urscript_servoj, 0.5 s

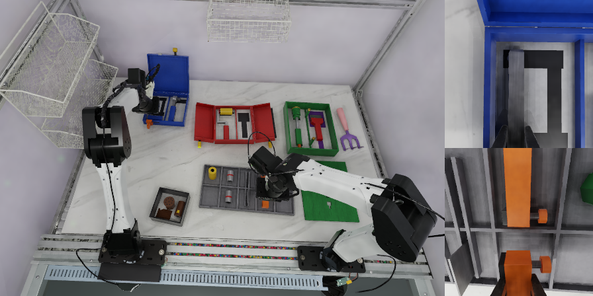R joints 47 88 52 -48 1 49, 184 -109 50, 7 7 -99, -4 -100 -7, 19. L joints 5 134 103 -32 3 6, 556 344 24, 46 -2 -89, -3 -100 1, 14. Camera -110 45 853, 51 0 -86, 3 -100 2
servoj([0.8172, 1.5328, 0.8993, -0.8293, 0.0103, 0.8630]) # right
rq_move(202) # right
servoj([0.0924, 2.3350, 1.7956, -0.5545, 0.0492, 0.0962]) # left
rq_move(218) # left

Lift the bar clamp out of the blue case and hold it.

servoj([0.8609, 1.3011, 0.8383, -0.7259, 0.0810, 0.7906]) # right
rq_move(255) # right
servoj([0.0926, 2.1213, 1.7378, -0.5951, 0.1202, 0.0679]) # left
rq_move(255) # left
